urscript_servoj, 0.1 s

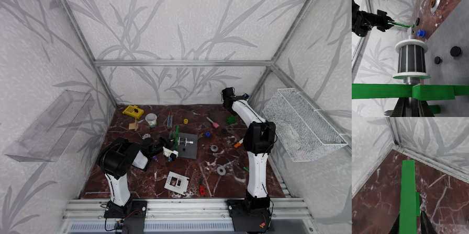R joints 5 135 122 -52 40 56, 553 -371 144, 39 -62 -68, -87 -49 -4, 24. L joints -21 111 26 73 34 85, 343 68 90, 55 -82 -18, -27 3 -96, 16. Camera -51 61 800, 64 -1 -77, -1 -100 0
servoj([0.0840, 2.3523, 2.1343, -0.9018, 0.7024, 0.9762]) # right
rq_move(190) # right
servoj([-0.3672, 1.9382, 0.4580, 1.2657, 0.5861, 1.4864]) # left
rq_move(213) # left

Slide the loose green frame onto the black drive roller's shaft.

servoj([0.0825, 2.4009, 2.1472, -0.9085, 0.6940, 0.9664]) # right
rq_move(192) # right
rq_move(255) # left
